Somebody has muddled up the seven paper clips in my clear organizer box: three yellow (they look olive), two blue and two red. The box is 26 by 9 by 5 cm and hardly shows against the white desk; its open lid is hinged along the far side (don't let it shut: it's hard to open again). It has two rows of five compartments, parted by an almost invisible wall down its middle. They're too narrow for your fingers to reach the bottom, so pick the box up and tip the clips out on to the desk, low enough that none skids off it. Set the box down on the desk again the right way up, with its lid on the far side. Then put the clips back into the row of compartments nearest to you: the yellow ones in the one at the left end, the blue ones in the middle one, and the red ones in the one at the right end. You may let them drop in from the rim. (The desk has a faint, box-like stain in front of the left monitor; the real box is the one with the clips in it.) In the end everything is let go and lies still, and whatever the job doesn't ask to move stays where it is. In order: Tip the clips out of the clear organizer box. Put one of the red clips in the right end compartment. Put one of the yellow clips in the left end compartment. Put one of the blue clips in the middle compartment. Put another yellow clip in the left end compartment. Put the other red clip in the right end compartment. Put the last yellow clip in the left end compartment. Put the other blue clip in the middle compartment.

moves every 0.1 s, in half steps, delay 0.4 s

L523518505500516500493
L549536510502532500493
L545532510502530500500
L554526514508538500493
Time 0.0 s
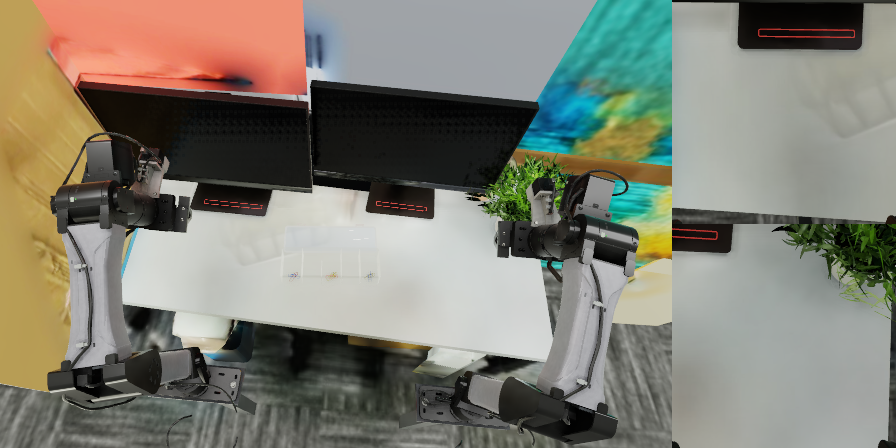C560 R598672338506588547600497494092 L418670351502587549600502493092

L561518519515542499493
L554514514513536499500
L560518515513540497492
L563520520515544497493
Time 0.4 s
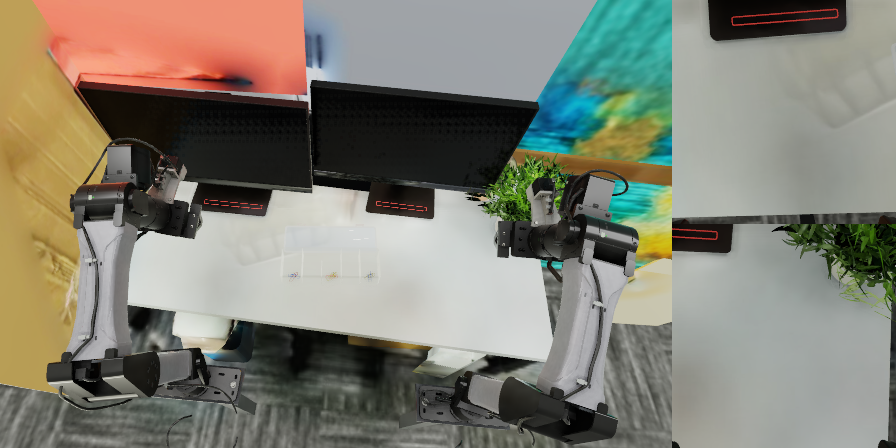C560 R598672338506588547600497494092 L424679352508589545598502479081

L554516514511538498500
L562518515511542496493
L566524518513546497493
L556524514509538496500
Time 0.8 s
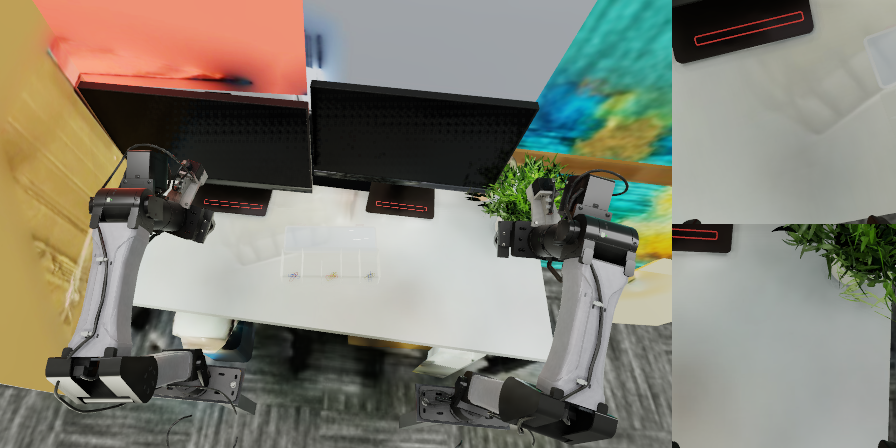C560 R598672338506588547600497494092 L431684354515588544593502464072

L560528515509542496492
L567530522509546496492
L557530518507540497500
L564536518505542497493
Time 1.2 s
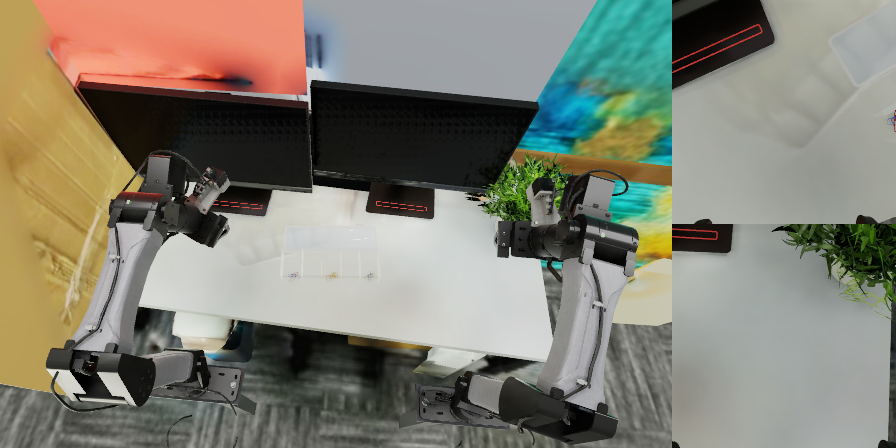C560 R598672338506588547600497494092 L440689355524588542585502447066

L568538519507546495493
L558528515505538495500
L562536515505542495493
L568538517505546495493
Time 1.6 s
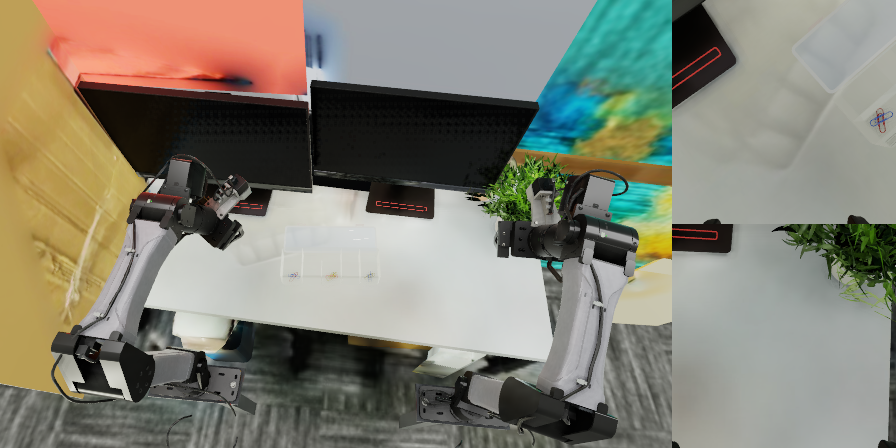C560 R598672338506588547600497494092 L447694358531587539574503433055

L559530511505540495500
L563536509503544495493
L567538510505546495493
L558532508505540495500
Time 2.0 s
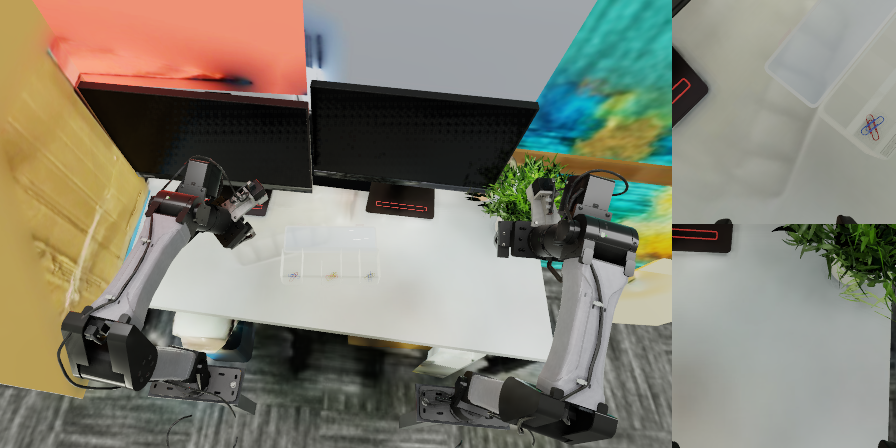C560 R598672338506588547600497494092 L455700360538586533560504420045

L564540508503544495492
L563542509503546495492
L554534507503538495500
L554538505503542495493
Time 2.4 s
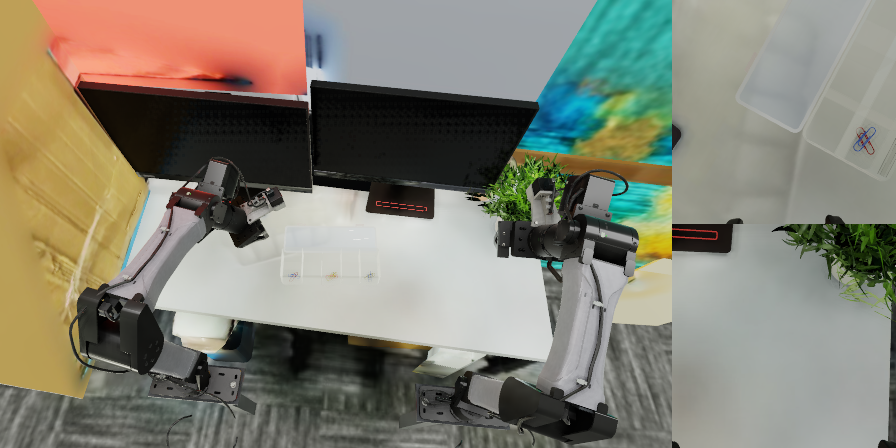C560 R598672338506588547600497494092 L464707362544586525544504410039

L547532508506542491493
L545532508506540491500
L538534506504534493500
L530526504506526491500
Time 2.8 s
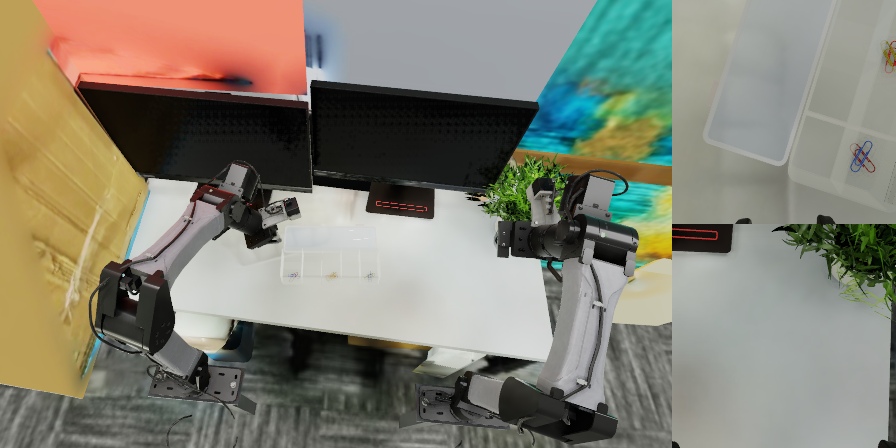C560 R598672338506588547600497494092 L470714363547587517528504404028

L526522502506522491500
L521522498502518492500
L518528492497516493500
L515528489495514495500
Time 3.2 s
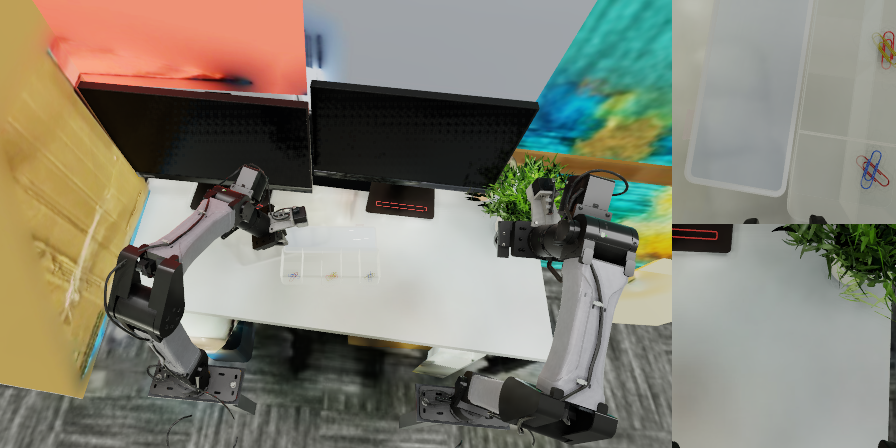C560 R598672338506588547600497494092 L474721365550586512513506401024

L515528487495512495500
L515526487495512495500
L515526487495512495500
L513520486495510495500
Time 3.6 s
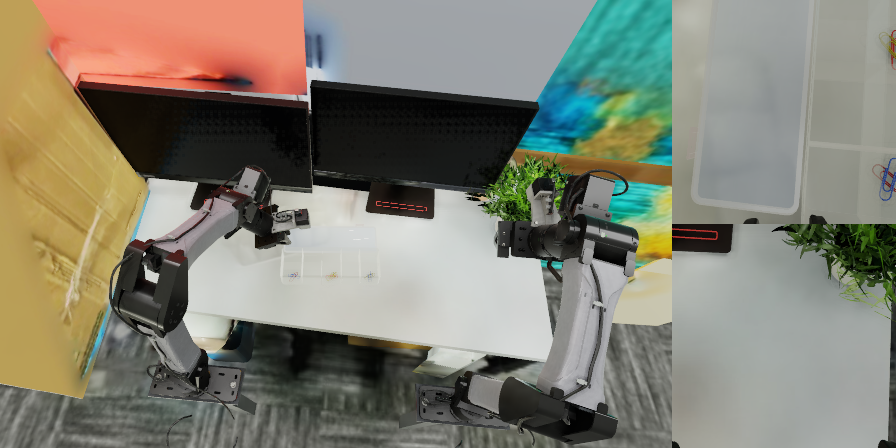C560 R598672338506588547600497494092 L475724366551586511509508401024

L511516486495508495500
L512510484495508495500
L512508484495508495500
L512508484495508495500
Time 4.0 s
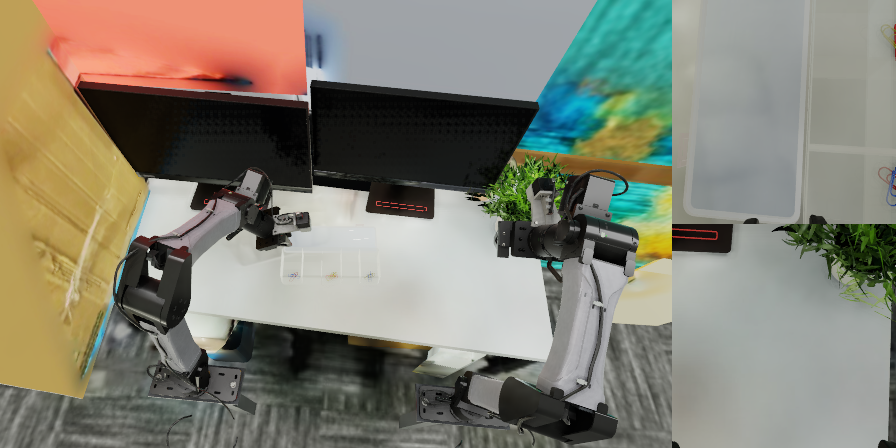C560 R598672338506588547600497494092 L476727366551586510506508401024

L512508484493506494500
L509508486493506496500
L506506491495504497500
L502504492
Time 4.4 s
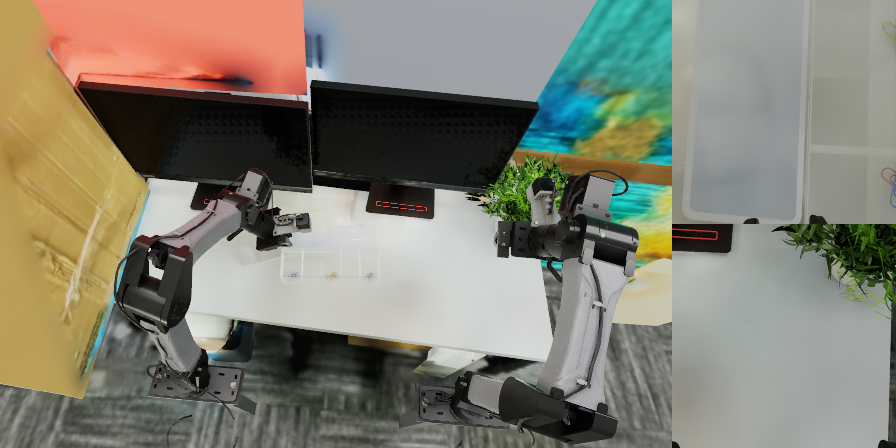C560 R598672338506588547600497494092 L476727366552585510505508400024

L501500496
hold
hold
hold
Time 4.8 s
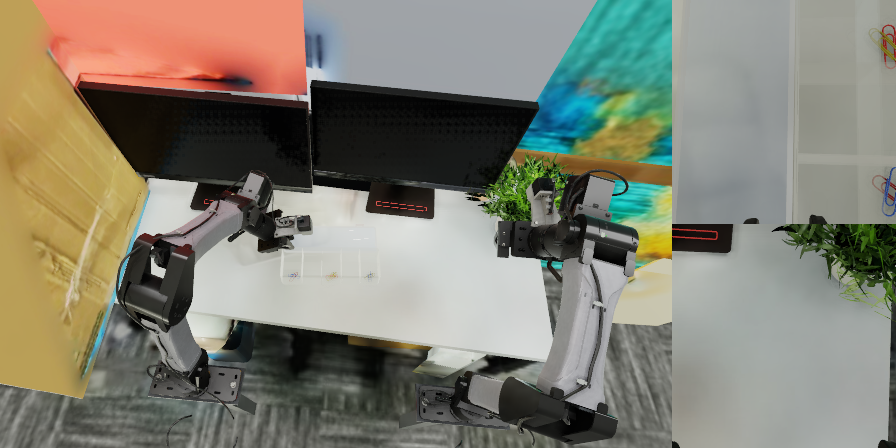C560 R598672338506588547600497494092 L478728365553584507503507400024

L505498497
L509498494497498503500
L509508496493498505500
L505520497491498504500
L499528504489496506500
L501526506491496506500
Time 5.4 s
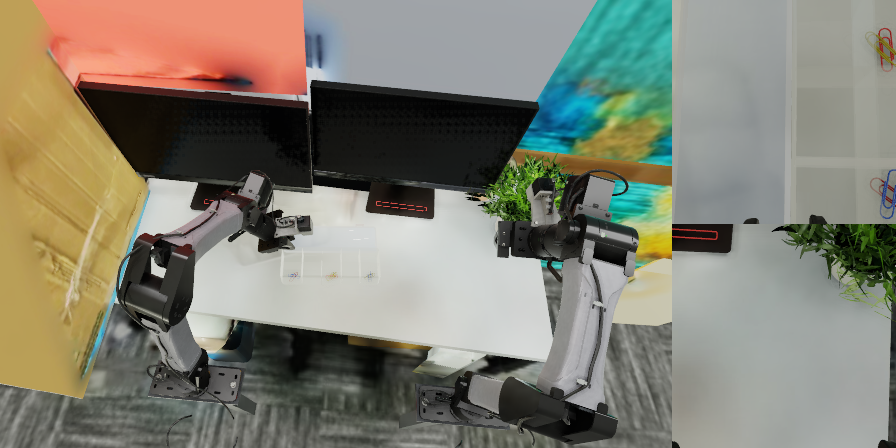C560 R598672338506588547600497494092 L479728364554584506501506400024

L504516509493496505500
L508508512
L509500514500498502500
L509498514
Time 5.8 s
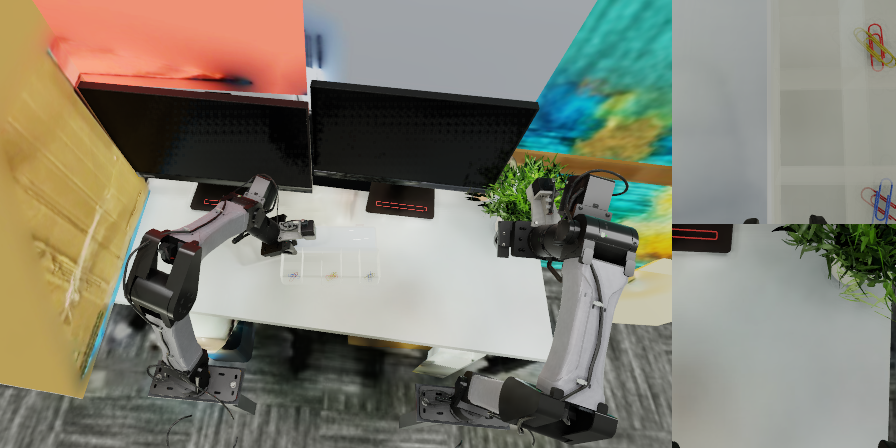C560 R598672338506588547600497494092 L479734362552586500500500400024

L509494516
L504490517
L504490517502496500476
L504488519502496500476
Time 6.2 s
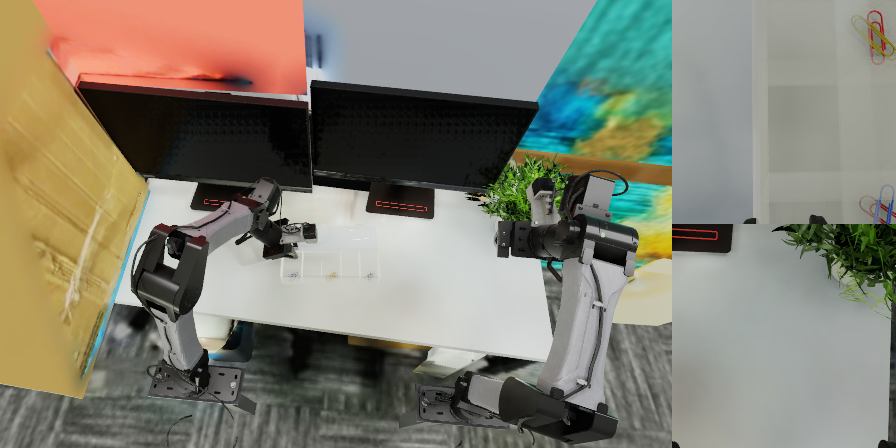C560 R598672338506588547600497494092 L480736361551586497499497400024

L503490517502496500493
L501490515
L500490510
L500490510
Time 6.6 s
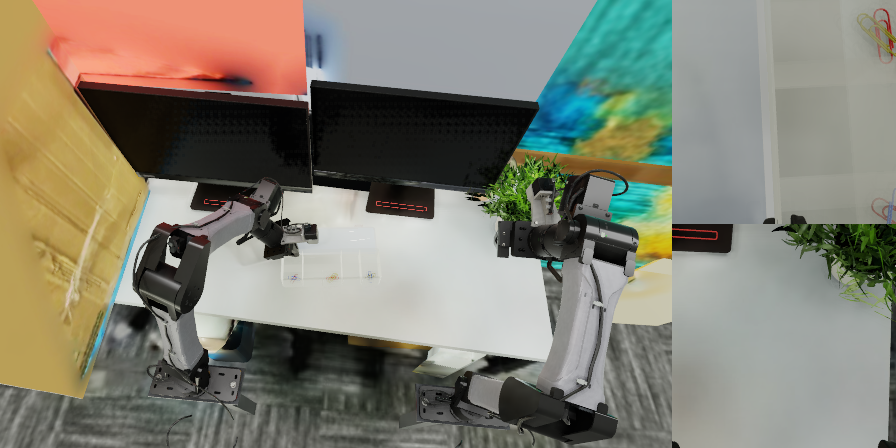C560 R598672338506588547600497494092 L481736362551586497499497400004

L502458502
L501428496
L503402488
L499382484
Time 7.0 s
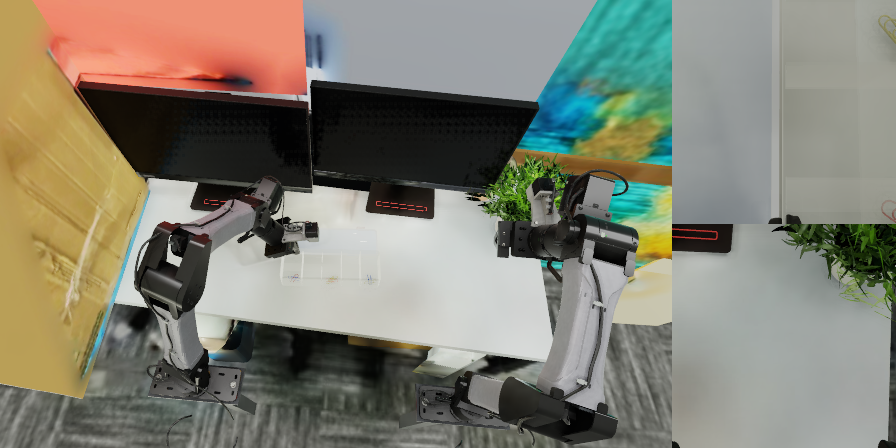C560 R598672338506588547600497494092 L480736363550587498500498400003

L500402482
L500430482
L498462479
L500478482
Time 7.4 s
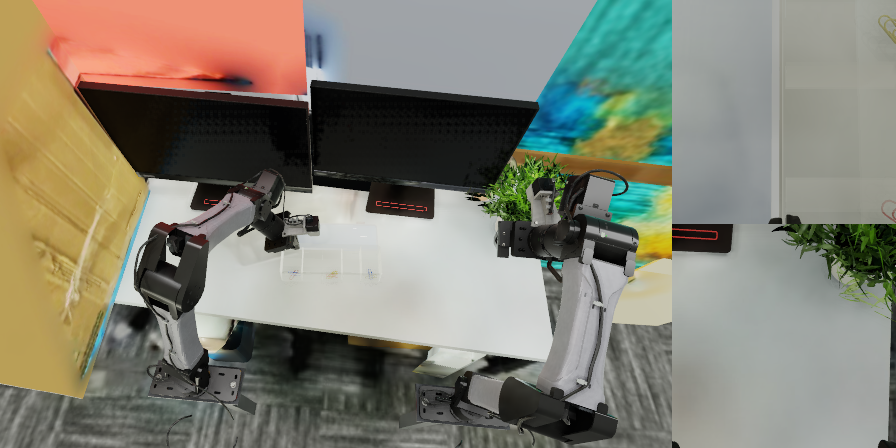C560 R598672338506588547600497494092 L481728364549587497501496400003

L503476488
L504476493
L504476493505500497498
L503480495505500497498
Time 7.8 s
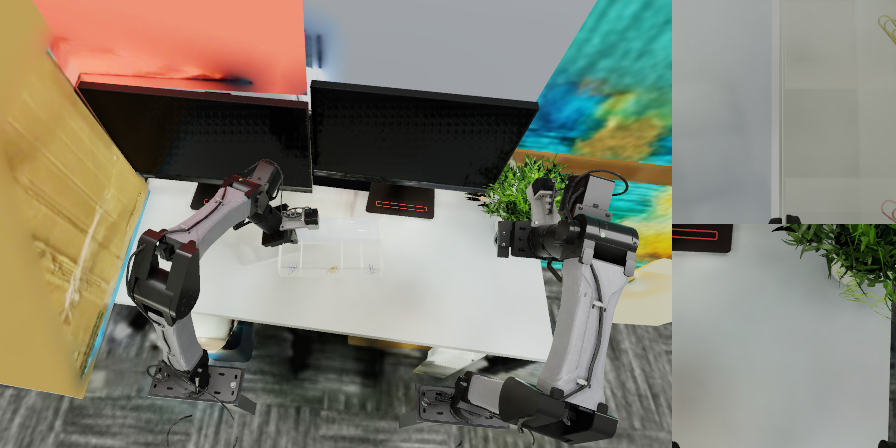C560 R598672338506588547600497494092 L480722363549587497501496400003

L503488497
hold
L500508498
L500508498
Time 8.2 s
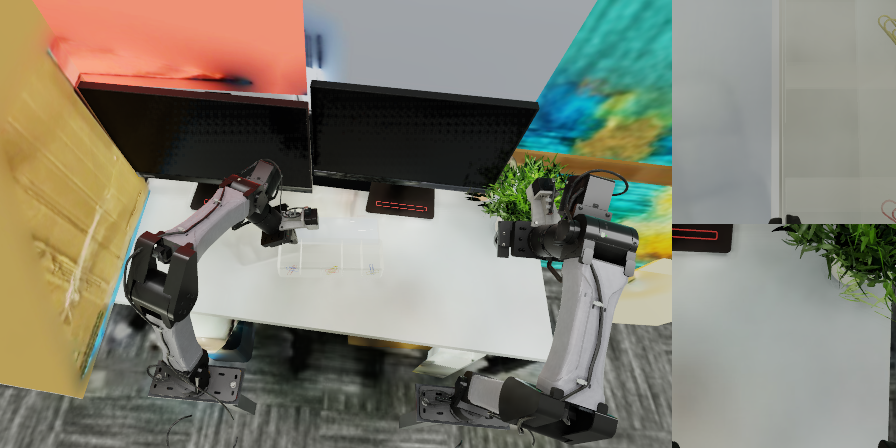C560 R598672338506588547600497494092 L480719362550587499501498400003

L500508498
L500508498
L500508498
L500508498
L500508498
L500508498
L500506498
L500506498
L500504500
L500504500
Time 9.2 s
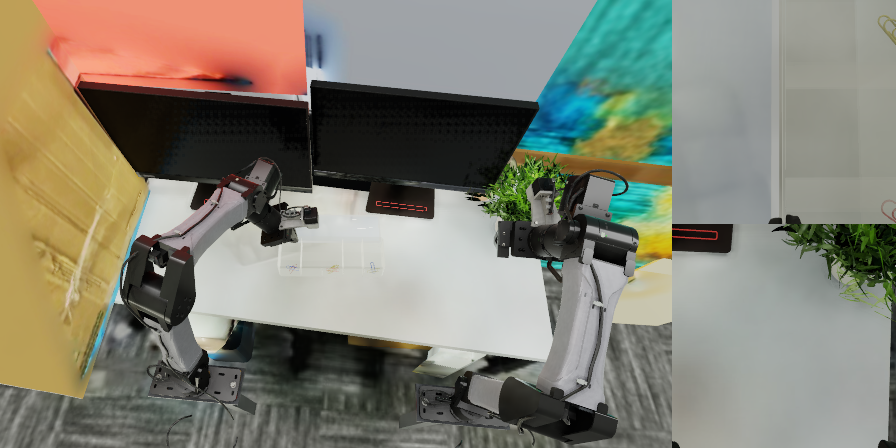C560 R598672338506588547600497494092 L480718362550587500502499400003

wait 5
L524494501514506501498
L548486504528510502498
L568476506542514503498
L572460519555512502498
L567442533564508499498
L564430544568506496498
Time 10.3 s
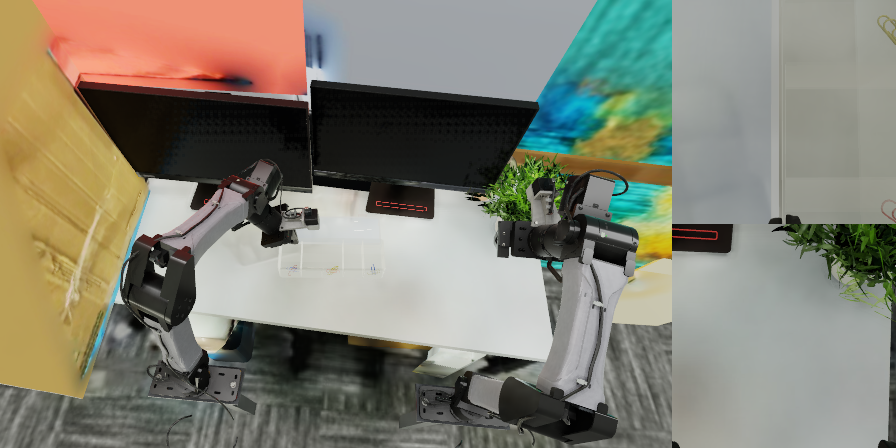C560 R598672338506588547600497494092 L483720360550587499498499400003

L566426547571504495498
L567426549571504493498
L567426549572504491498
L571418552574506489498
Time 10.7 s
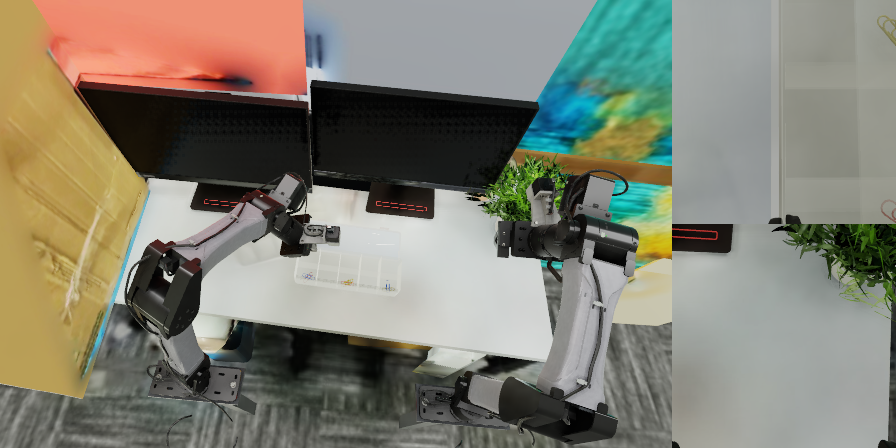C560 R598672338506588547600497494092 L496719357548587508486517402003

L572412554576506488498
L574406555579508484498
L574408555579508482498
L574408555578508482498
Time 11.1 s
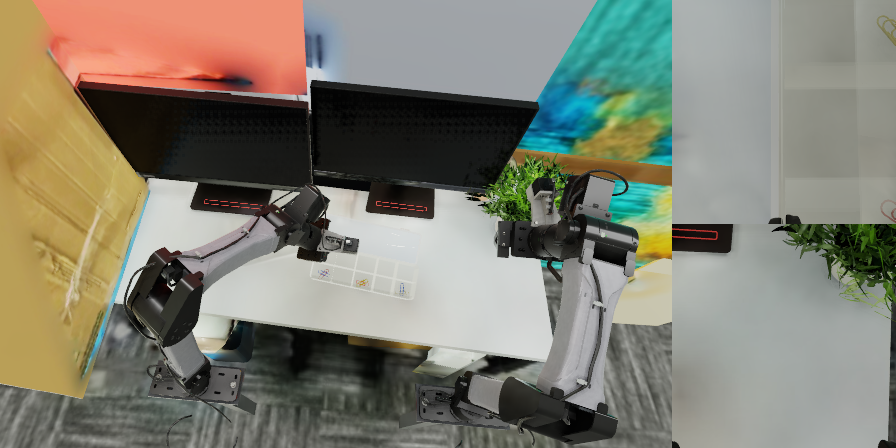C560 R598672338506588547600497494092 L508717357550583524477540411003

L578406556578506478498
L582408556579506476498
L582420554577506476498
L582428554574506477498
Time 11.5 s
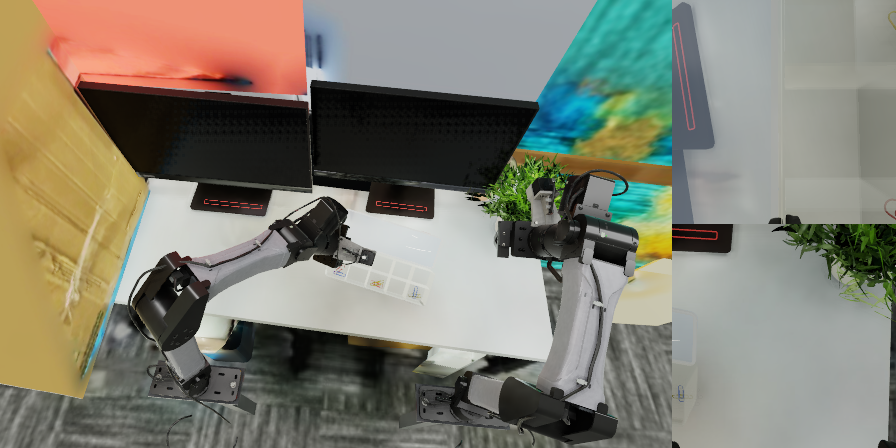C560 R598672338506588547600497494092 L518714358555575536470558424003

L581432552573506475498
L581426550573506473498
L580424548574506469498
L580424546575506465498
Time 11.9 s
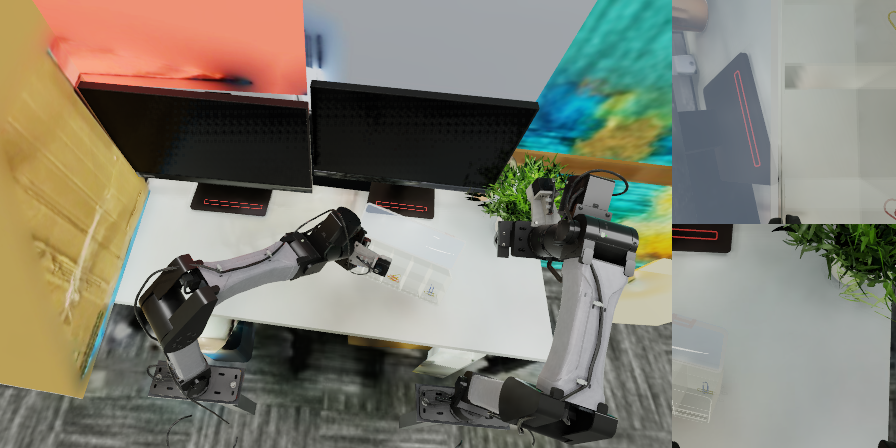C560 R598672338506588547600497494092 L530711359564561546467576445003

L577432543573506464498
L574436538571504466498
L571438533568506468498
L567438531566506469498
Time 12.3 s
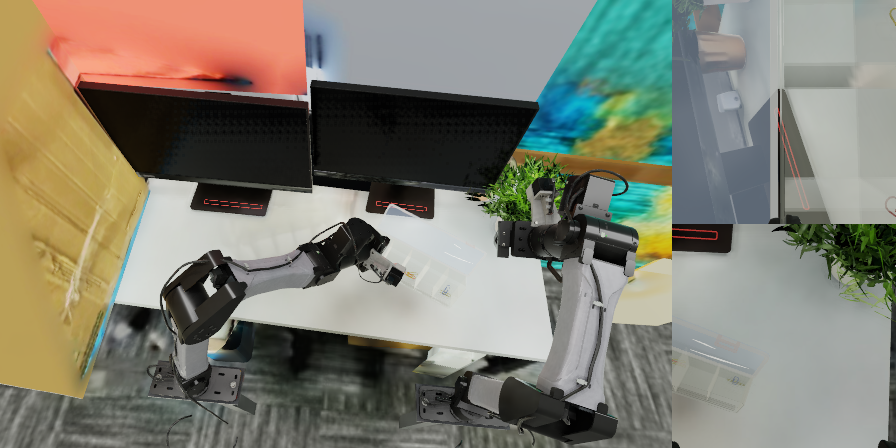C560 R598672338506588547600497494092 L544712361575543550468590471003

L553438528555502473498
L544440524550500476498
L534442522545498479498
L532444521541498480498
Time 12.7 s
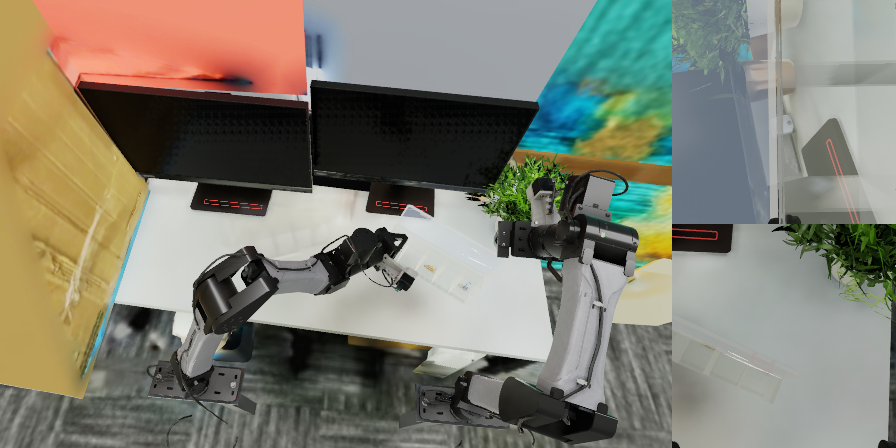C560 R598672338506588547600497494092 L553712363583524551477597492004

L526448520537496481498
L522450519532496482498
L519450518528494484498
L510452519533494478498
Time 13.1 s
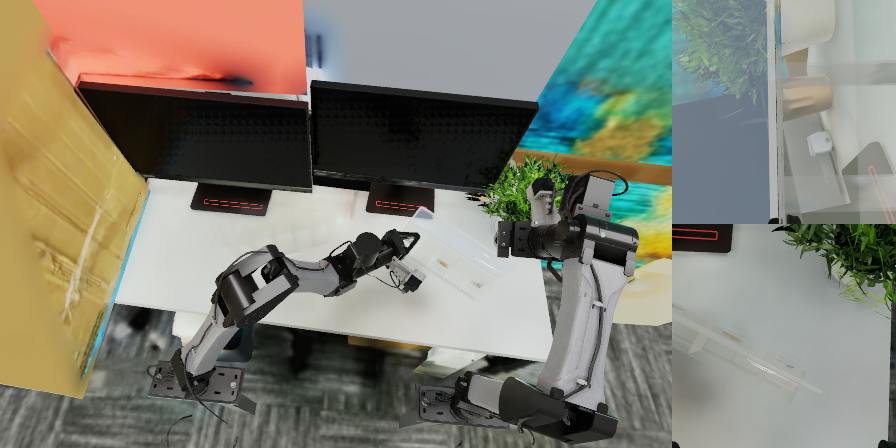C560 R598672338506588547600497494092 L560712364587511548483598508004

L504454517540492476498
L501456516545494473498
L496456520547492471498
L494458519549492472498
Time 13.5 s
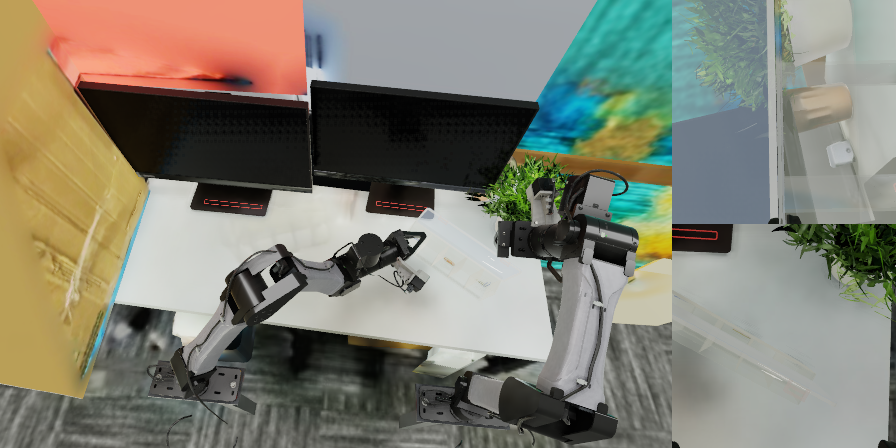C560 R598672338506588547600497494092 L563711364589504545488598515004

L492460519549492472498
L490464520549492472498
L485466523549490474498
L482466525540486478498
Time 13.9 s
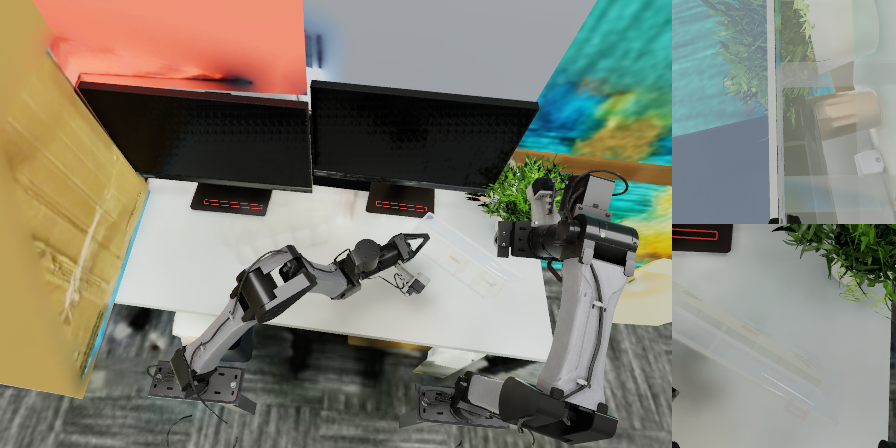C560 R598672338506588547600497494092 L565711362591491541497596527003

L480466526530484484498
L480468528521482488498
L481470531517482489498
L481472533515480489498
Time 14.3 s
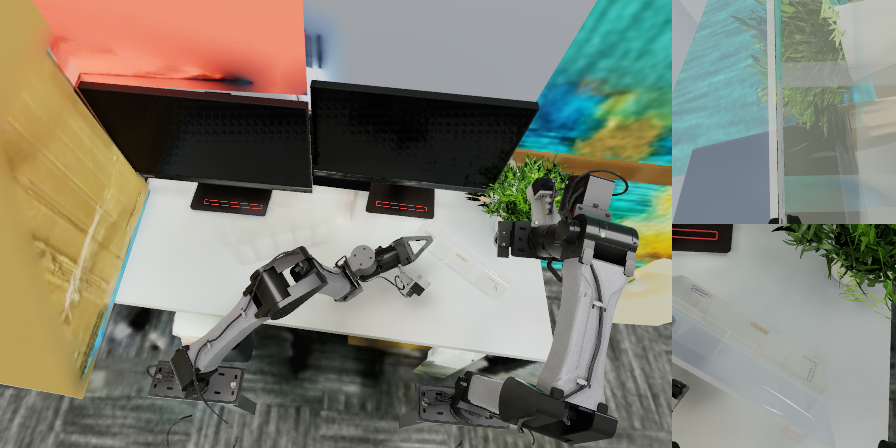C560 R598672338506588547600497494092 L566711361591476533508591542003

L480472535513480488498
L481474533510482490498
L481476531506482491498
L485480523504486493498
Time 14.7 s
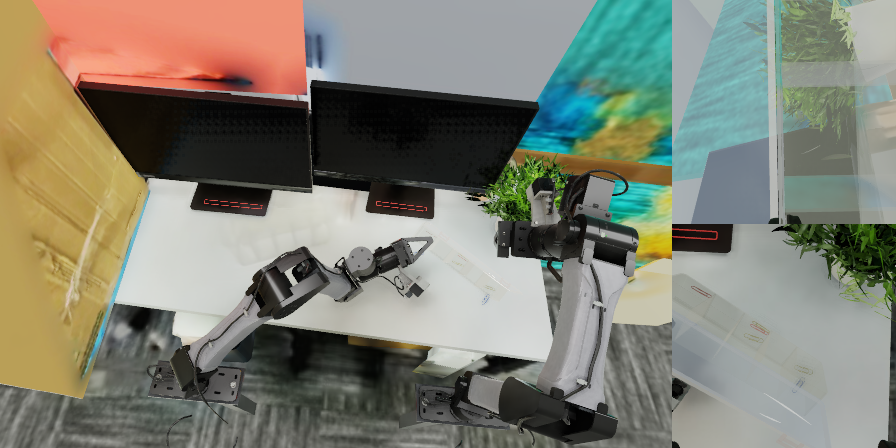C560 R598672338506588547600497494092 L567710360591474532509588546003

L491482512500492492498
L496482501500498492498
L499482496500502492498
L501482494499502494498
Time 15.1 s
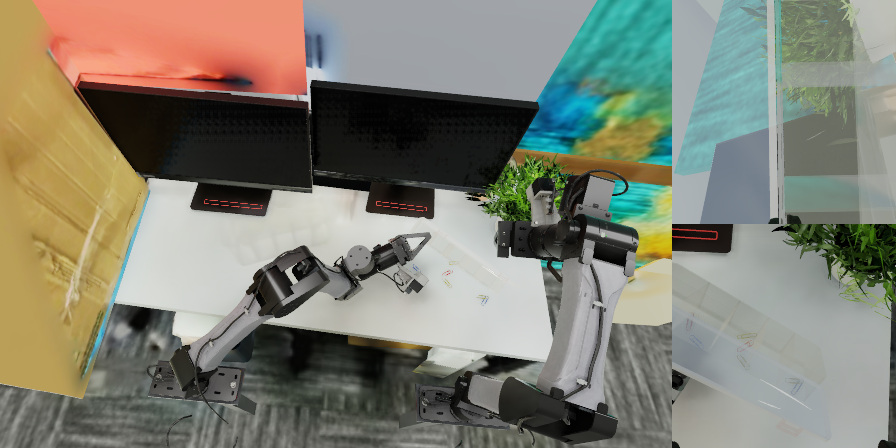C560 R598672338506588547600497494092 L564709364589471536507586551003

L502482492499504494498
L502484492499504494498
L502486492499504496498
L504488493
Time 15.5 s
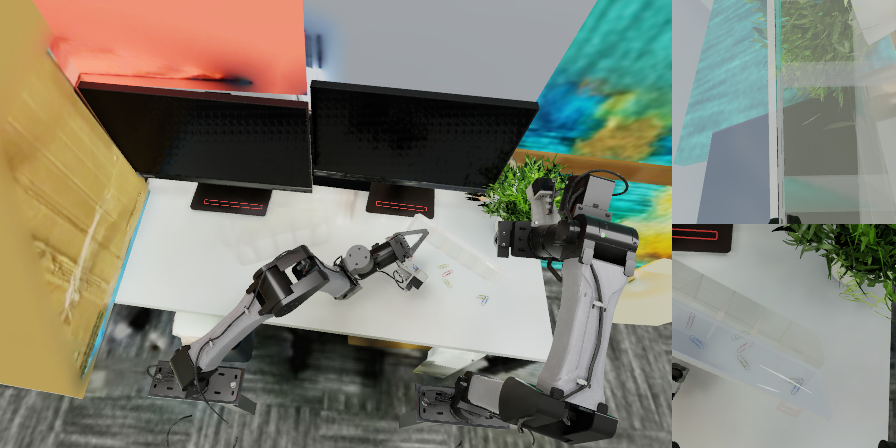C560 R598672338506588547600497494092 L564709365587470539506586551003

L504492493
L503492495
L501492496
L500492498
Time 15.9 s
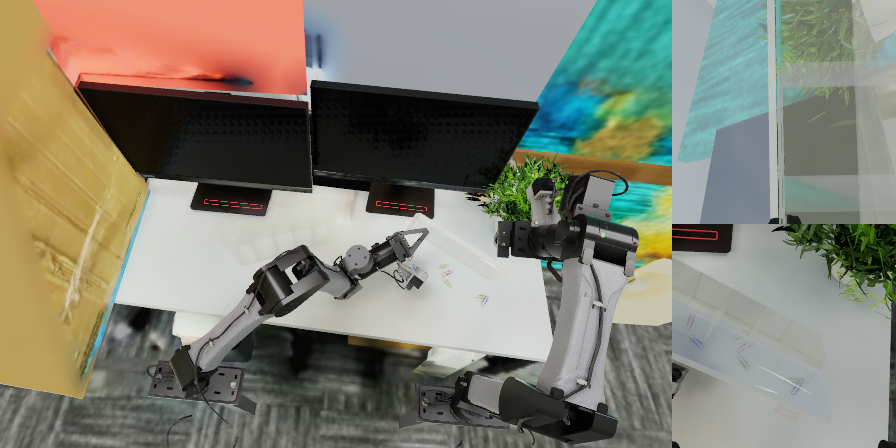C560 R598672338506588547600497494092 L564708365587469539508586551003

L500494498
L501494496
L501494496
L501494496
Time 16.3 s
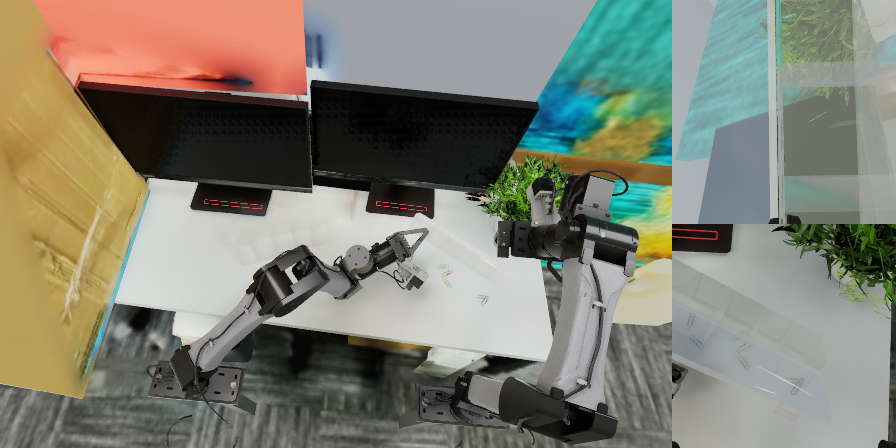C560 R598672338506588547600497494092 L564708365587469539508586550003

L500494498
L500494498
L500494498
L500494498
L500494500
L500494500
L479478502487494505498
L459462501473488511498
L440460504462484514498
L432462510456478513498
L431488516452476516498
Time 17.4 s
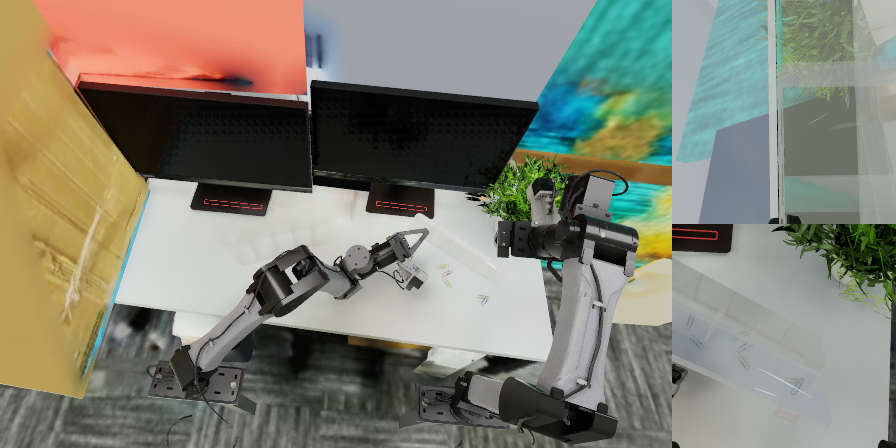C560 R598672338506588547600497494092 L563708365588472539507587548003

L431526518444476523498
L431552518441476526498
L429562516439476528498
L425560517439476528498
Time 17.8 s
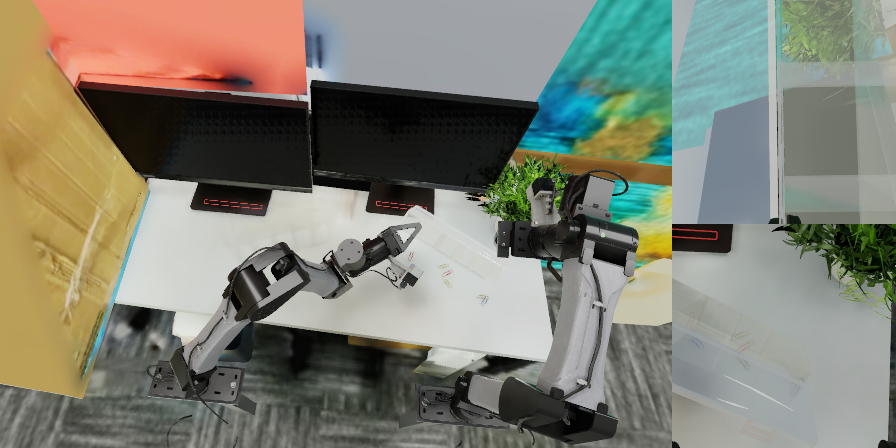C560 R598672338506588547600497494092 L554695363586479547502593537003

L421556518439476526498
L417554517440476524498
L415556515440476524498
L414564510437478525498
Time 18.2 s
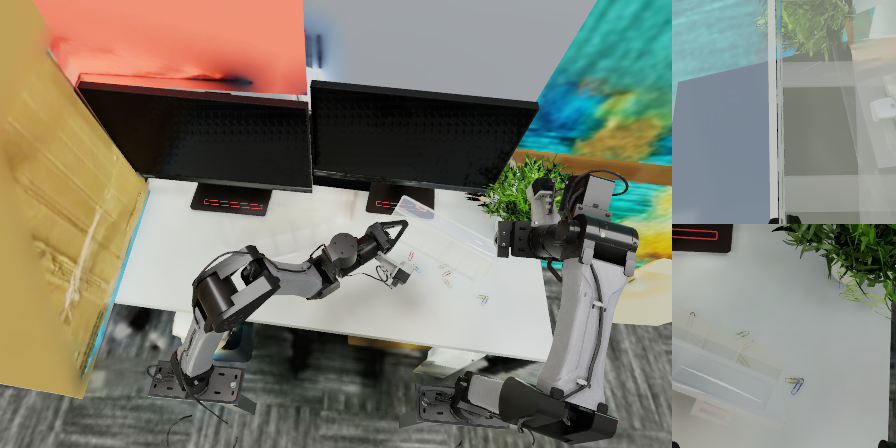C560 R598672338506588547600497494092 L546696363583500556491599513003

L413568506435478525498
L413570504435480525498
L416568500435480525498
L419560497436482521498
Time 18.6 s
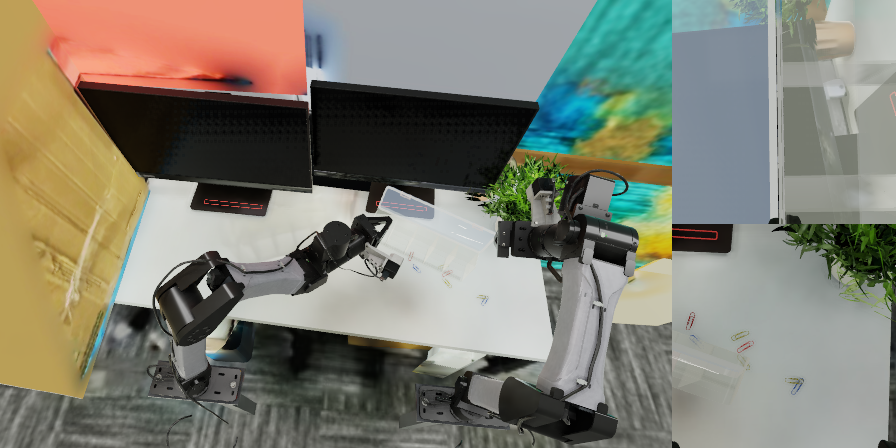C560 R598672338506588547600497494092 L536694365578519560485598488003

L426548494437486517498
L428538491438488513498
L429536487438488513498
L428540483438490511498
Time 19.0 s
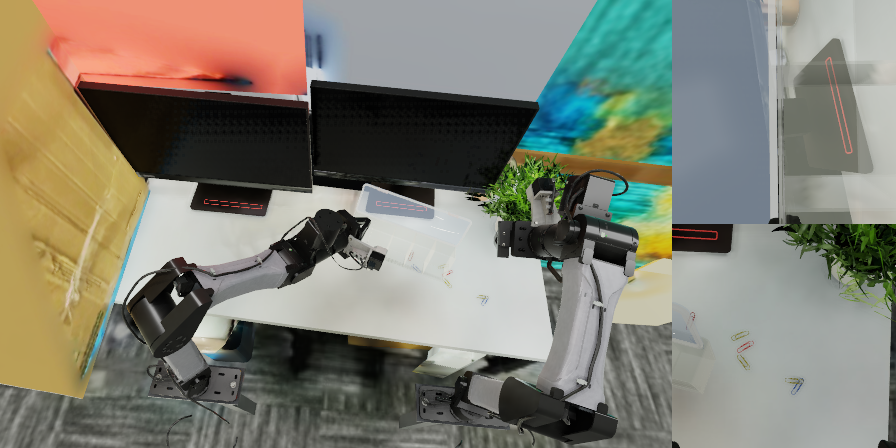C560 R598672338506588547600497494092 L523700367567543560479589460003

L429546479436490511498
L428550474434492511498
L428550472432492510498
L431552469433494508498
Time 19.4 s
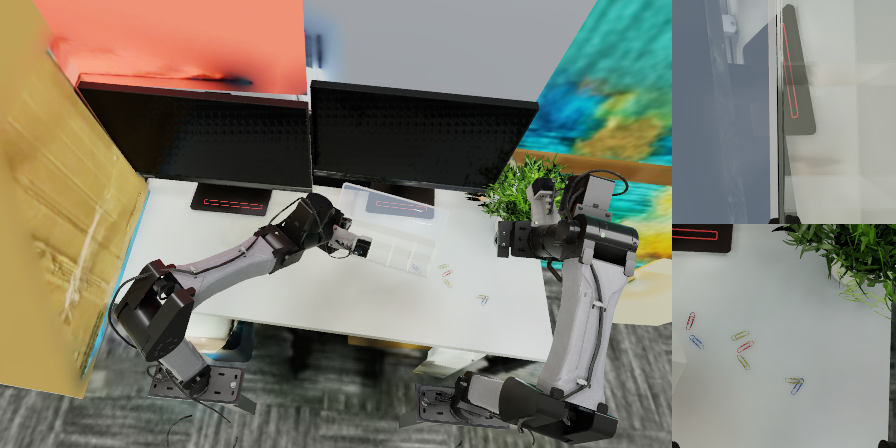C560 R598672338506588547600497494092 L512703368560560553479576438003

L431560467428494509498
L432582463427494509498
L433600459423496508498
L432618455420496510498
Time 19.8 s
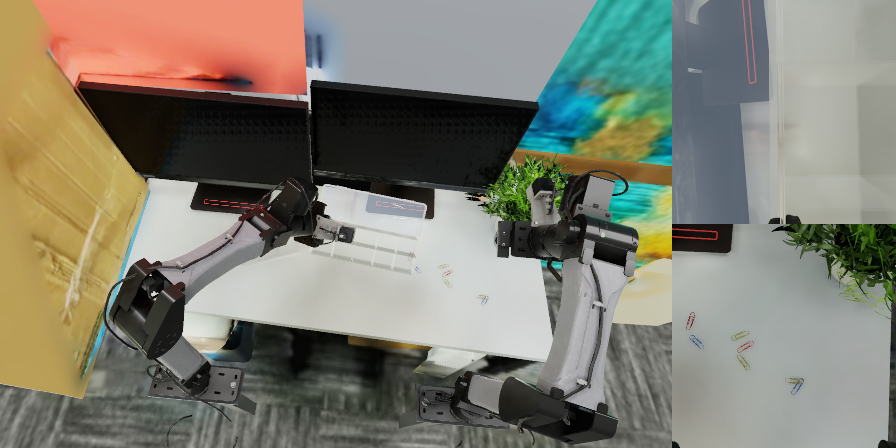C560 R598672338506588547600497494092 L499704369555573541484557419003

L435620451419498507498
L455592454436502505498
L461582451438504501498
L466574450443504498498
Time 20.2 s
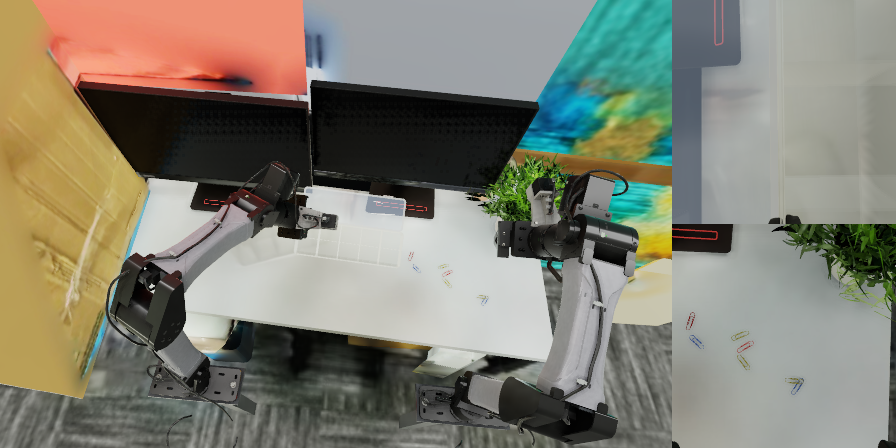C560 R598672338506588547600497494092 L490711370552581527489538408003

L465574452443504498498
L472564451449506499498
L485562448457508499498
L497558446464510496498
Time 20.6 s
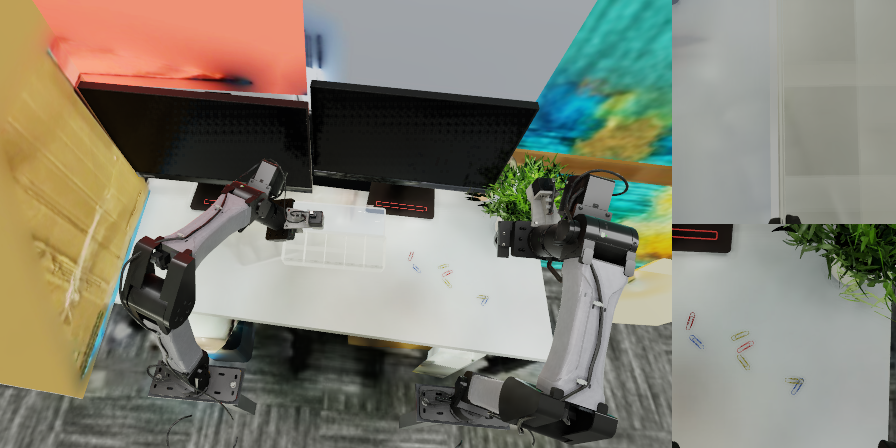C560 R598672338506588547600497494092 L482720370549586513493519402003

L501558447468510495498
L499564449468508497498
L497570448468508497498
L497570446467508499498
